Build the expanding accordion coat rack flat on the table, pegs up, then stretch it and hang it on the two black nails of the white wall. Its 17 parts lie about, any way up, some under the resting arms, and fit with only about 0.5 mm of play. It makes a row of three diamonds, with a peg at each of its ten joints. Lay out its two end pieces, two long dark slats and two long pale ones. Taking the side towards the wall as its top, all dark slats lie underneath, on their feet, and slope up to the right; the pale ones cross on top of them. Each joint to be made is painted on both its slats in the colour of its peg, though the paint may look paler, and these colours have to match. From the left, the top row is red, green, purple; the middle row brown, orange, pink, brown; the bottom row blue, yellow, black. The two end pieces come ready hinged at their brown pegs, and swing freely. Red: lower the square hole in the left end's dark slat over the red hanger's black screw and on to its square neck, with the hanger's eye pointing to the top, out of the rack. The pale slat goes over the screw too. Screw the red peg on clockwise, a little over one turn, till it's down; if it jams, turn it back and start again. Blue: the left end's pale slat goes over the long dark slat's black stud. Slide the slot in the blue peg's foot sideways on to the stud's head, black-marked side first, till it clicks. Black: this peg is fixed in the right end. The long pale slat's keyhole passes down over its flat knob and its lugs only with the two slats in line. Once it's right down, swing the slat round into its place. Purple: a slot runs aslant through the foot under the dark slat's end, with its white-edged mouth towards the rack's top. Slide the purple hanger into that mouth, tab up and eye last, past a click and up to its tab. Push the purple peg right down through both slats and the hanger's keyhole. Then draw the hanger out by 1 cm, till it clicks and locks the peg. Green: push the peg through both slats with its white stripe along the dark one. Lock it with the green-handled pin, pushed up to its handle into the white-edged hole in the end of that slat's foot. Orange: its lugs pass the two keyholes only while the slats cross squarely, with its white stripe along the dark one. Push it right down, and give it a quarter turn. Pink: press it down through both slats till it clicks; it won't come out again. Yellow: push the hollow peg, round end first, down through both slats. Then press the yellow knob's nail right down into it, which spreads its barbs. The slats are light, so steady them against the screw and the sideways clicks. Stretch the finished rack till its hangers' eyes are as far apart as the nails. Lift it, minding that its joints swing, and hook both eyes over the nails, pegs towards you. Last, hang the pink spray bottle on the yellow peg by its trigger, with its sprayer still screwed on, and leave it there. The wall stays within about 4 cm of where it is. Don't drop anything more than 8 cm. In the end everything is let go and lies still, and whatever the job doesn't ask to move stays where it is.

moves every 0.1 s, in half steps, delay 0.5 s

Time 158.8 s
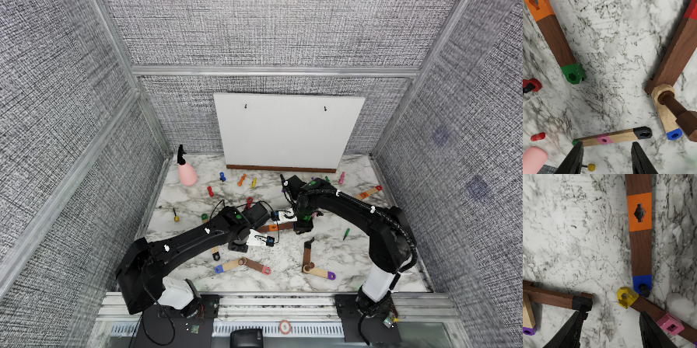C551 R537700349496600500497500600052 L485694330494597523482522404043

R429514512502492491500 L508484482509538502500
R432514509501492489500 L504484483509538502500
R435512511501492489500 L506484482506536500500
R460508504502496491500 L505486478507540502500
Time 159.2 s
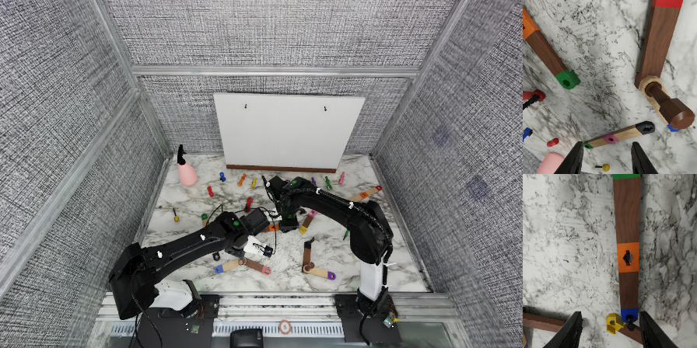C551 R524703352498600502492498600052 L485694327494596526463522410043

R491504498500498492500 L503486472507546504500
R508498498500502494500 L502488468508550508500
R507496502 L500486467508552508500
R503496503 L498486469508550508500
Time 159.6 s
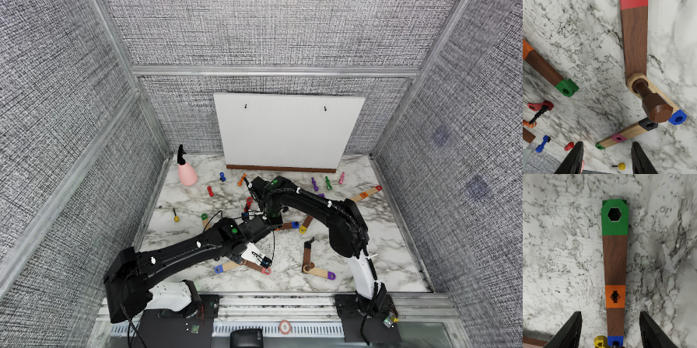C551 R510705354500600503486498599052 L485693323496596529447522418043

R501496504 L497488474508544508500
R501496504 L496488478506538507500
R499496504 L498490486505526505500
R499496502 L497492486503522503500
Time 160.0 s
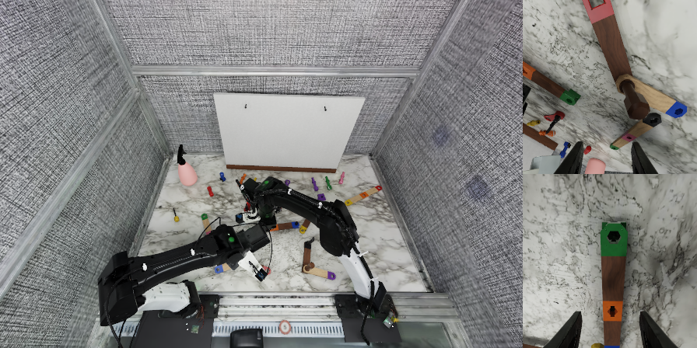C551 R508706354503600502485499599052 L486693319498594533428522434043

L498490484505524503500
L497490480505526503500
L497490482505526503500
L497492488502518501500
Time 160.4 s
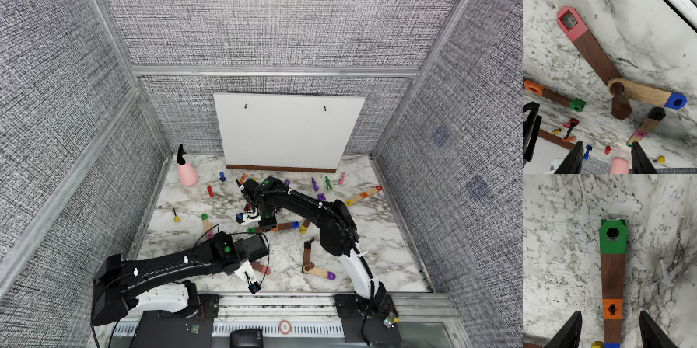C551 R509706354504600502485498599052 L487692315500593536417520448043

L497492495500512500500
L497492497500506498500
L497492497
L497492497
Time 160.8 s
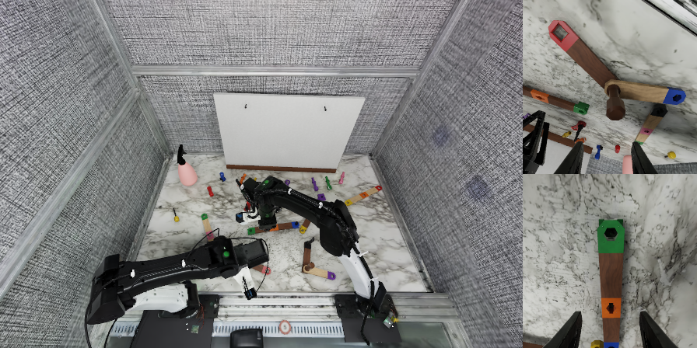C551 R509706354504600503486498599052 L487692312501593538410517460043

L499492496
L500494498
hold
hold
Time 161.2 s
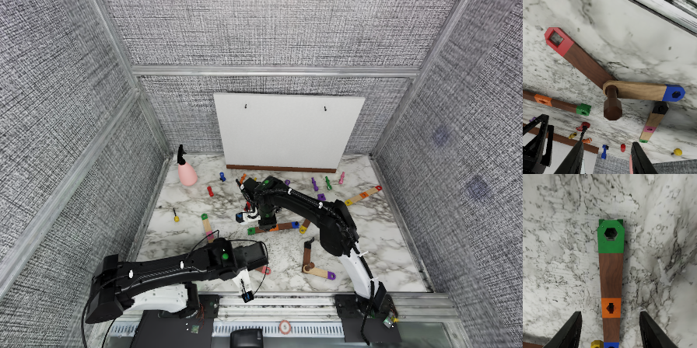C551 R509706354504600503486498599052 L487692312501592538408516463043

hold
hold
R500522502500500500492
R503538503498500500492
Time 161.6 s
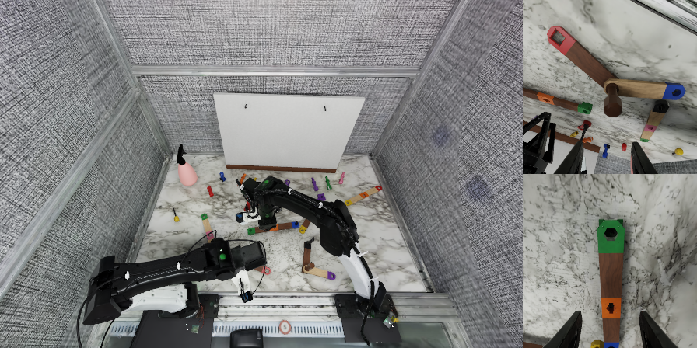C551 R509706354504600503486498599052 L486691312502592539408517465043

R505548505498500500495
R503550503
R499546502
R497542503
R499540502
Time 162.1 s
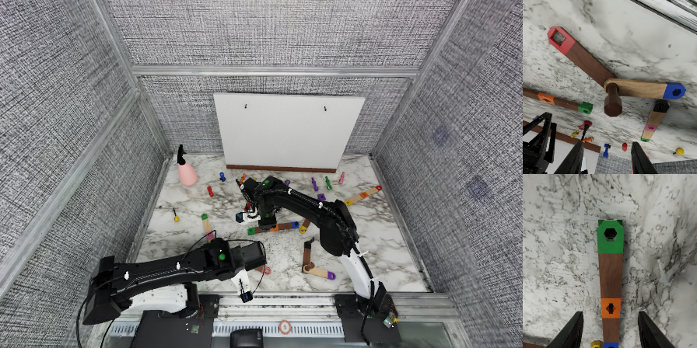C551 R509707354504600503486497599045 L486691312503592539408517465043

R500534500
R502534500
R501534498
R501534498
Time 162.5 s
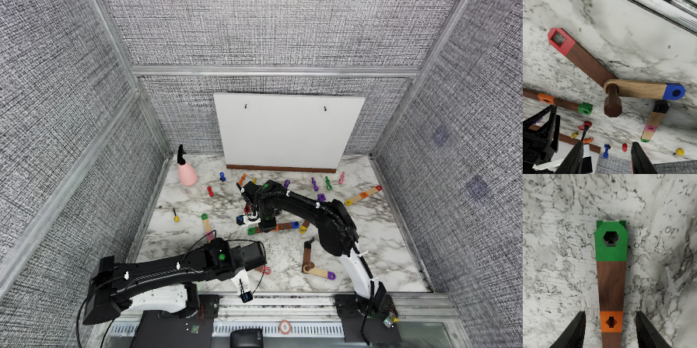C551 R509712354504600503485497599045 L486691312503592538408517465043

R503532497
R503526497
R503522497
R503520497
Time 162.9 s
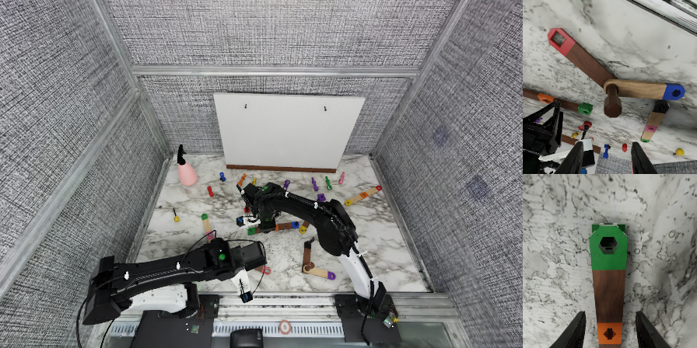C551 R508714355503600504485497599045 L486691312503592538408517465043

R505518497
R505518495
R505516497
R504510499
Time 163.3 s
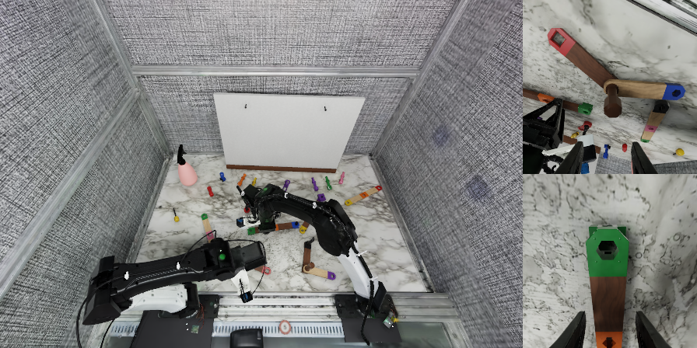C551 R508716355503600504485496599045 L486691312503592538408517465043

R502504501
hold
hold
hold
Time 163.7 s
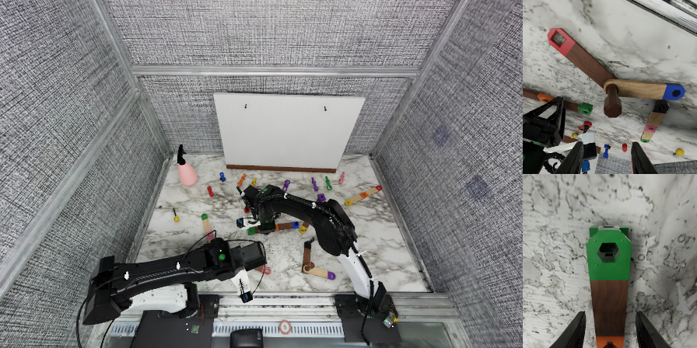C551 R509718354504600503485498599045 L486691312503592538408517465043

R500498498500500500460
R500498498500500500460
R500498498500500500476
R500498500502500500476
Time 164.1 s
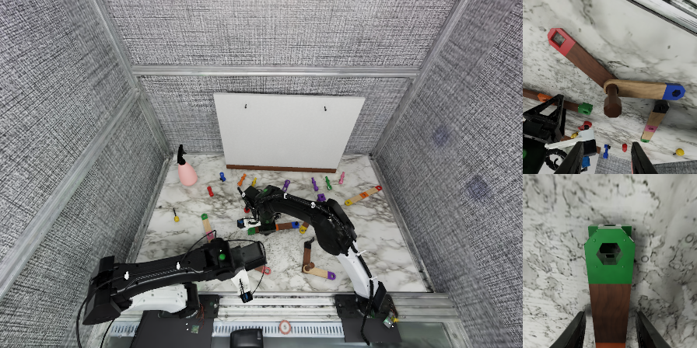C551 R509719354504600502485498599045 L486691312503592538408517465043

R500498500500500500476
hold
hold
hold
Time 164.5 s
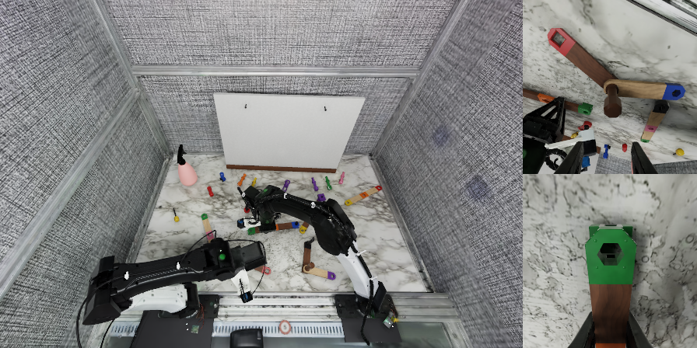C551 R509719354503600502485498599025 L486691312503592538408517465043

hold
R500472500
R500444500
R500422500502504500490
R496408501502508501490
R502426500502522501490
R506444499502536500490
R506460499502548500490
R503462505502554501490
R499464511505558503490
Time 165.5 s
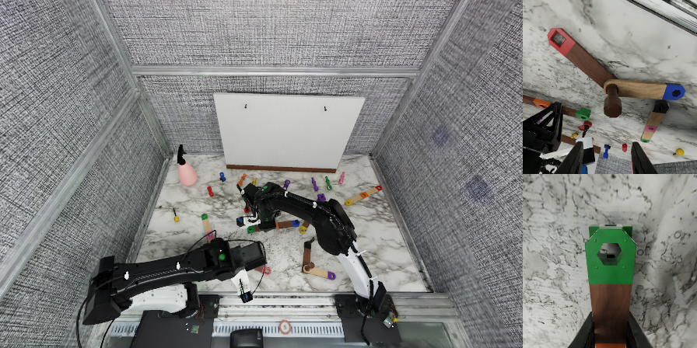C551 R508713355504600502486499599025 L486691312503592538408517465043

R498470515505560503490
R500474515505560503490
R500480516505560503490
R500484516503560503490
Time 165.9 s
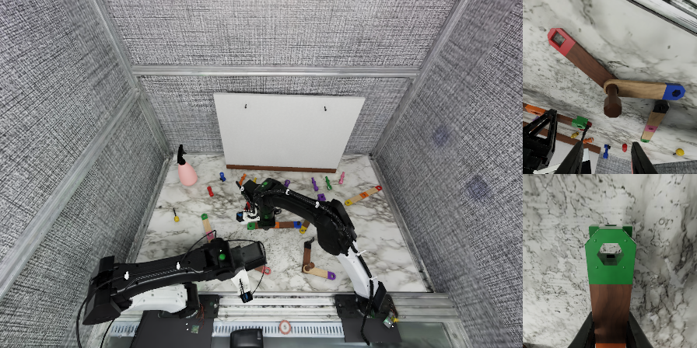C551 R510709354506600499503501600025 L486691312503592538408517465043

R500486516503560503490
R498486517503560503490
R496488517503562503490
R494490516503562503490
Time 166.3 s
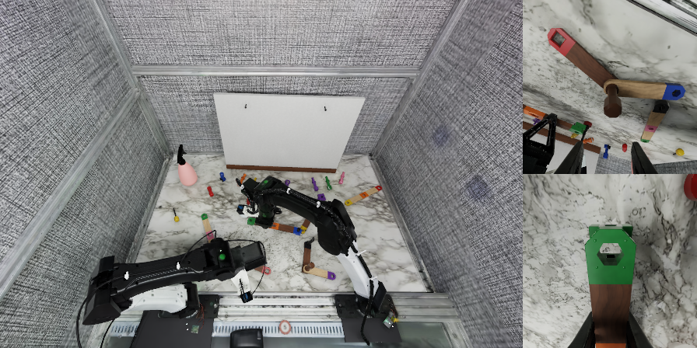C551 R511708354505600498530500596025 L486691312503592538408517465043

R494494516502562501490
R496496516502560501490
R496500516502560501490
R498500515502560501490
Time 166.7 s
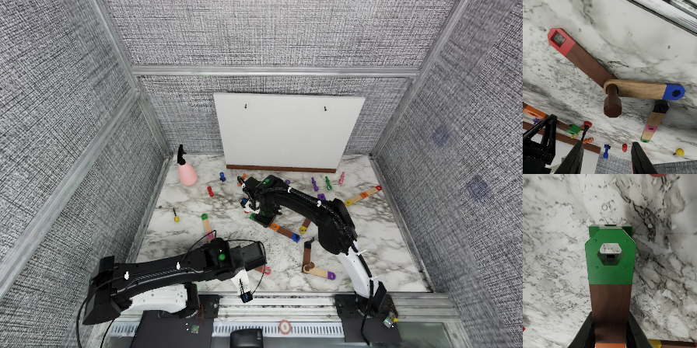C551 R512708355505600497554500584025 L486691312503592538408517465043

R498502517502562501490
R496504517502562501490
R497504519502562501490
R495502520502560501490
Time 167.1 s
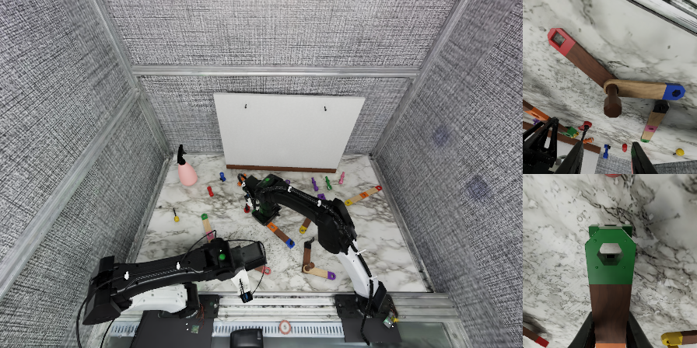C551 R512707355504600497573500569025 L486691312503592538408517465043

R493500520503560503490
R493500520503560503490
R495500520503560503490
R493500520504560501490
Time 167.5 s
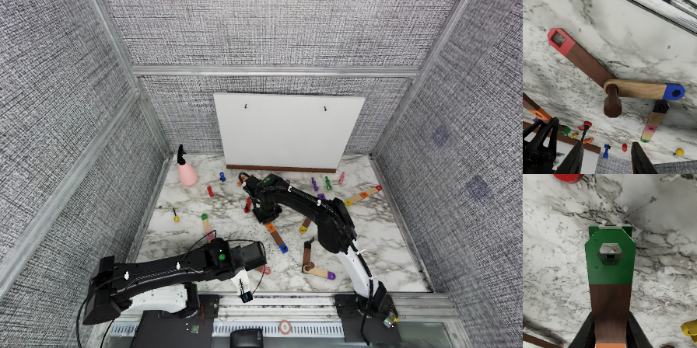C551 R513708355503600495590499543025 L486691312503592538408517465043

R493502522504562501490
R493500520504562501490
R497500519504562501490
R497500519505562503490
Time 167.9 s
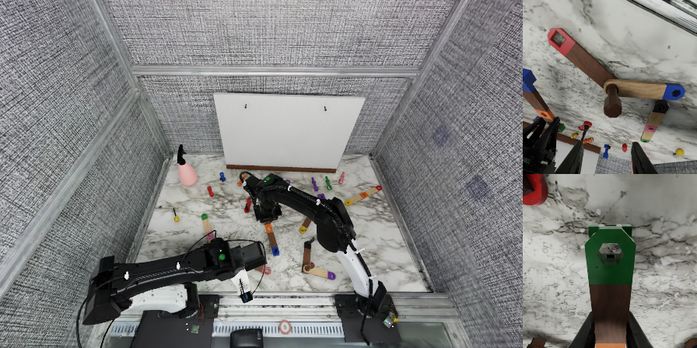C551 R513709355502600494598499521025 L486691312503592538408517465043

R495502522505560503490
R495502522505560503490
R497504519502560501490
R498506517502562500490
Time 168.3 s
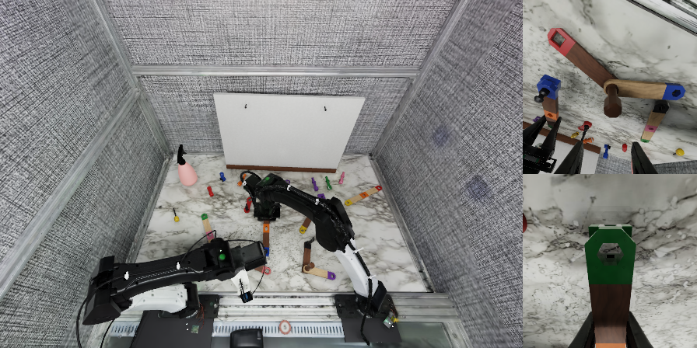C551 R513710355501600493599499490026 L486691312503592538408517465043

R498508517502562500490
R497504519504562501490
R495502520504560501490
R497502519504560501490
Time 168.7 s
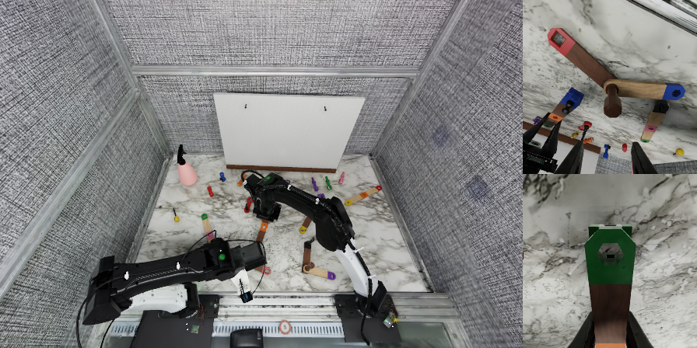C551 R512710355498600493593500463026 L486691312503592538408517465043

R496504517504560501490
R496508517504550501490
R498514515504538501490
R499520513502528500490
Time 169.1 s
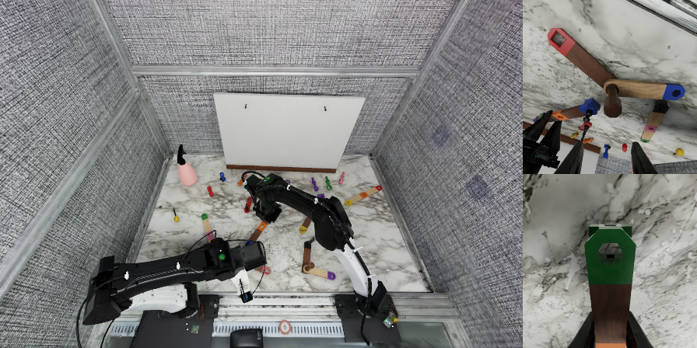C551 R512712355497600493580498439026 L486691312503592538408517465043

R503524512502524500490
R502522510501518498490
R504516509501514498490
R502510510504510499490
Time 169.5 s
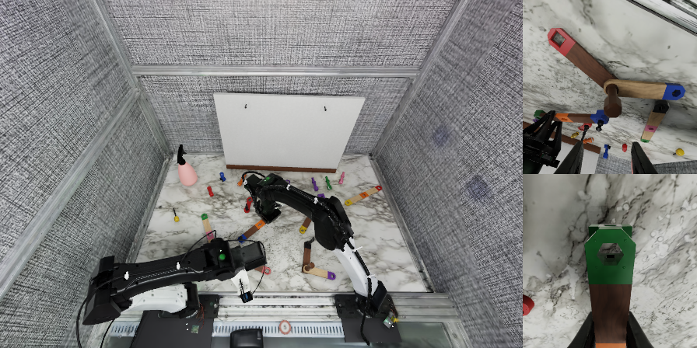C551 R511712356495600495563499423026 L486691312503592538408517465043

R502506510504506499490
R504504507503504497490
R502500510
R502500510
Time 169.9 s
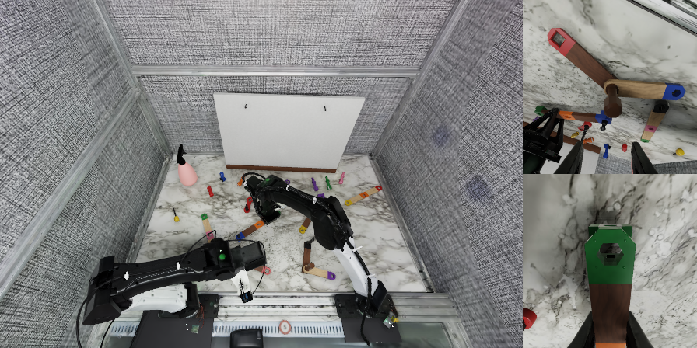C551 R510715356494600494557499418026 L486691312503592538408517465043

R502500510
R502500510
R502498508
R500498506
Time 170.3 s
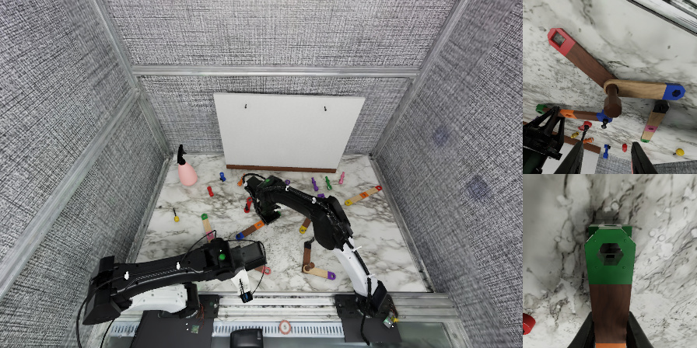C551 R510716356494600495556499417026 L486691312503592538408517465043

R499498504
hold
hold
hold
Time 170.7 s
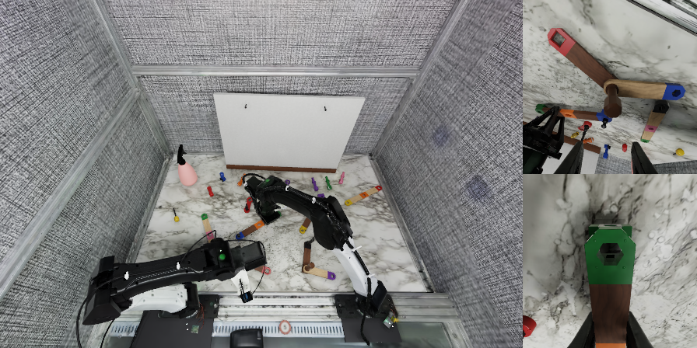C551 R511716356495600495555499417026 L486691312503592538408517465043

R497506497
R495510495
R494514493
R495516495
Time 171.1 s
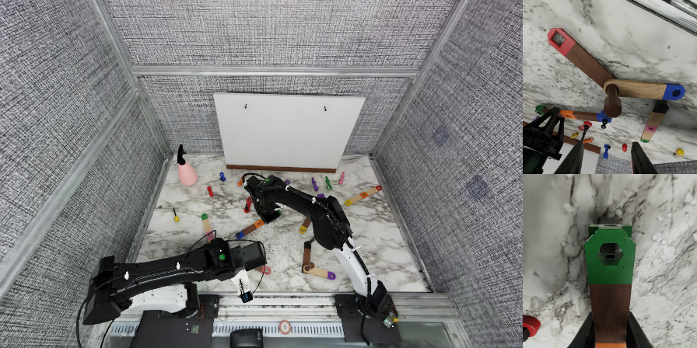C551 R511716357495600496555500416026 L486691312503592538408517465043

R497518495
R498516492
R500516492
R502514491
R502512491
R501510489
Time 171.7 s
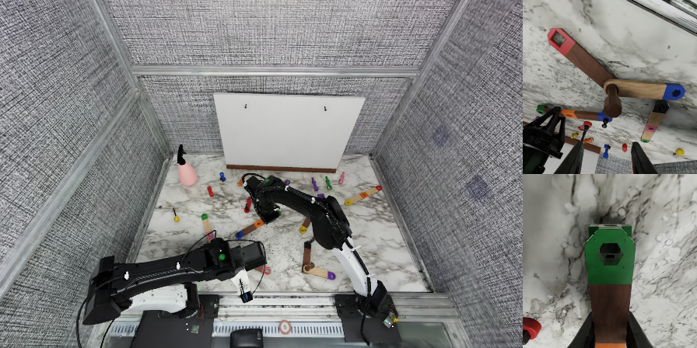C551 R510717358494600497554501416026 L486691312503592538408517465043

R501510489
R502508491
R501504496
hold
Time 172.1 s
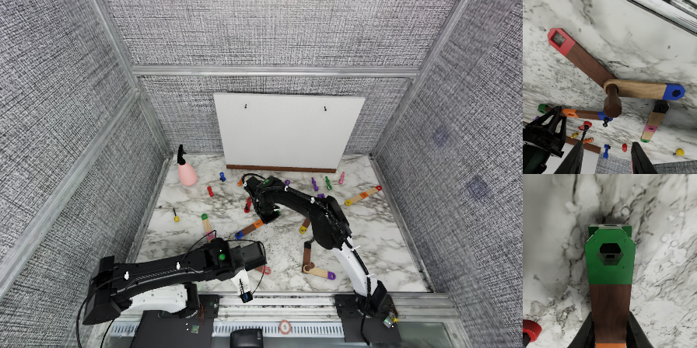C551 R510718358494600497554501416026 L486691312503592538408517465043

hold
hold
hold
hold
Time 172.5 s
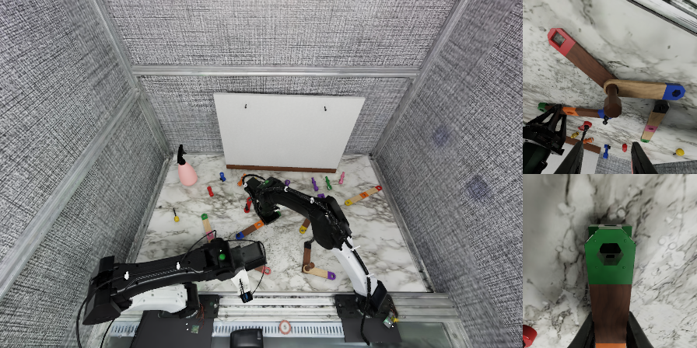C551 R510718357495600497554500416026 L486691312503592538408517465043

hold
hold
hold
hold
R499500496497500503526
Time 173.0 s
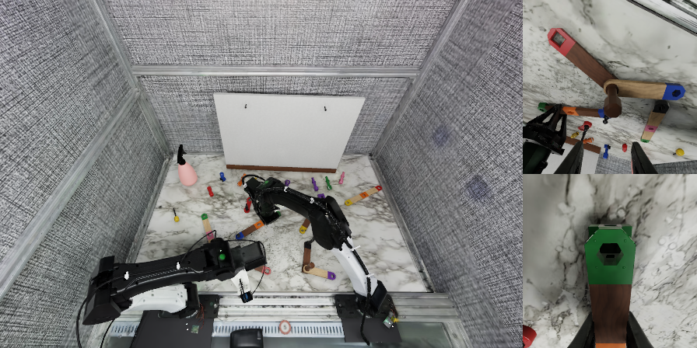C551 R510719357496600497554500416026 L486691312503592538408517465043

R500500498497500503526
R498498499499500502522
R496490507
R498490509
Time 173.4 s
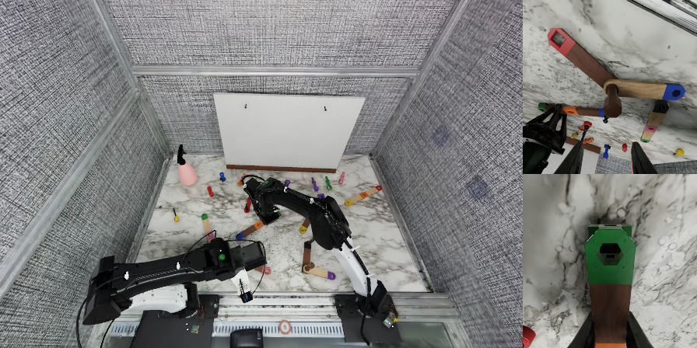C551 R510719357496600498555500416026 L486691312503592538408517465043

R498490509
R498490509
R498490509
R498490509
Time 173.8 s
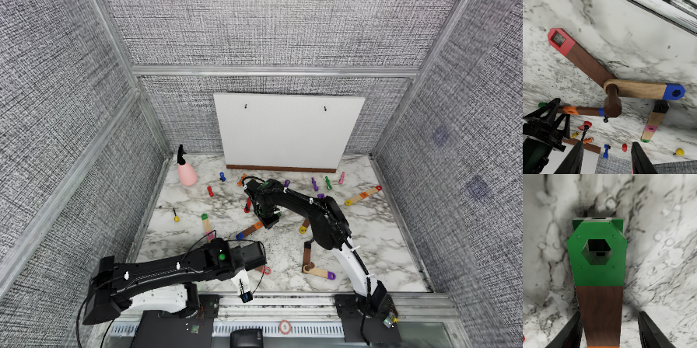C551 R510720355495600494555498416050 L486691312503592538408517465043

R500492508
R501494506
R501496504
R500496502
R500496502
R500496502
R499496502
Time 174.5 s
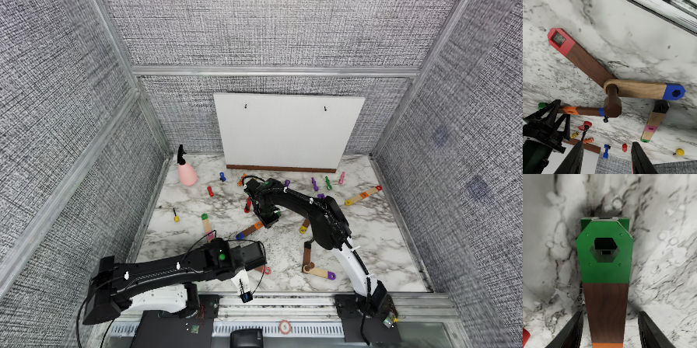C551 R510719356495600495555499416050 L486691312503592538408517465043

hold
R500496500
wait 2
R502472500 L501524504500498498495
R502444500 L502548508497494497495
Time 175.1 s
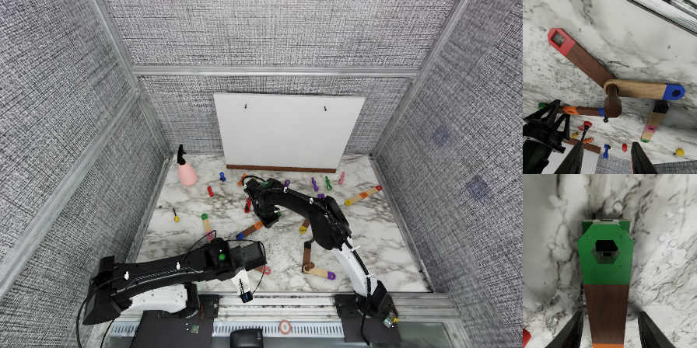C551 R510719356495600496555500416050 L486691312503592538408517465043

R520422505503496495500 L503560512497494497500
R539414508506494490500 L509556512499496496500
R573442510508488483500 L516540513
R591466516511484479500 L515530511
R602488519514480476500 L513522509
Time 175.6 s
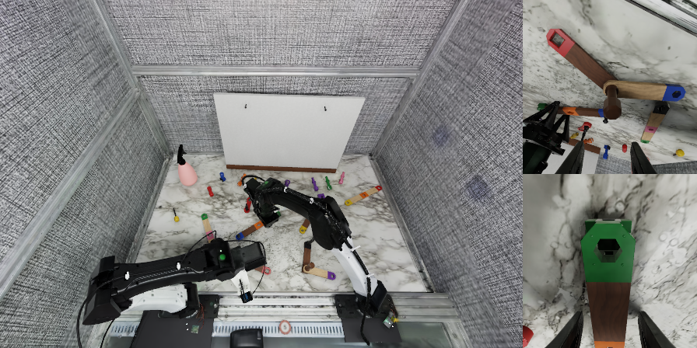C551 R509717357494600496555500416050 L486694312502592538408517464039

R572500515512482481500 L510516506
R565504520514480482500 L505512503
R565504527516480483500 L502508501
R580504529518478481500 L500508500
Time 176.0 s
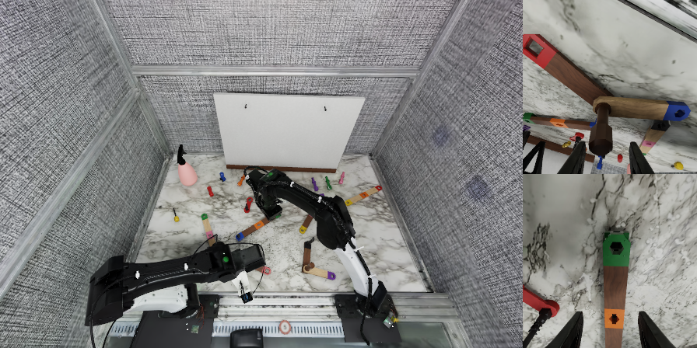C551 R516706360498600502557503418050 L486701313502593538409517462039

R563498529517482485500 L500508500
R562496534519482487500 L498508500
R564498533521478484500 L498508500
R578502532520476482500 L498504500
